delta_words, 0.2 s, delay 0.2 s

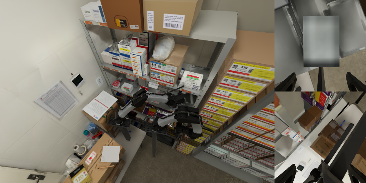R 190 1048 421, -62 55 56, -16 61 -77, 89. L 247 1005 573, 30 91 28, 67 1 -75, 88. Camera 1078, -8 78 61, 99 11 0

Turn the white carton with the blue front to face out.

R open 1 L right 1 down 3 tipnear 1 open 1
